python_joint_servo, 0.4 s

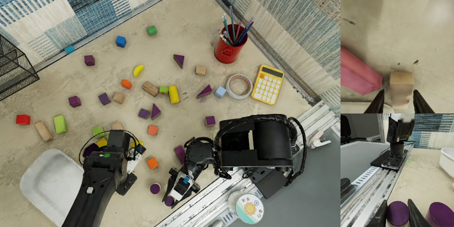R joints 55 118 20 84 -54 -11, 86 49 62, -32 93 -15, 95 32 -2, 30. L joints -39 106 64 -57 -7 34, 229 147 22, -6 20 -98, -96 -29 0, 39. Camera 151 1 762, 22 -15 -96, -57 -82 0
right.servo_j([0.961, 2.065, 0.348, 1.462, -0.938, -0.200])
right.gripper.move(0.030)
left.servo_j([-0.675, 1.846, 1.116, -0.995, -0.126, 0.587])
left.gripper.move(0.039)

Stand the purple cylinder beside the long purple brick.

right.servo_j([0.960, 2.080, 0.358, 1.488, -0.913, -0.192])
right.gripper.move(0.026)
left.servo_j([-0.677, 1.847, 1.093, -0.982, -0.131, 0.585])
